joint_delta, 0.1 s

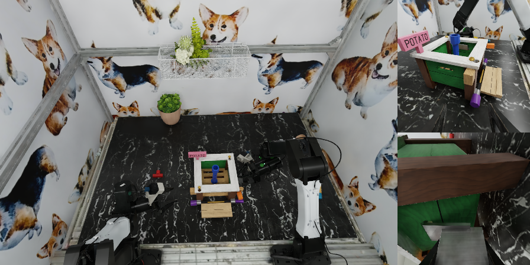R joints 5 130 77 -74 -72 -35, 294 -117 61, -27 93 -25, 1 -26 -97, 46. L joints 6 61 7 21 73 33, 201 163 124, 33 -93 -17, -94 -34 -1, 51. Camera -130 61 891, 64 -1 -76, -3 -100 -1

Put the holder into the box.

R500500500500500500512 L500500500500500500499
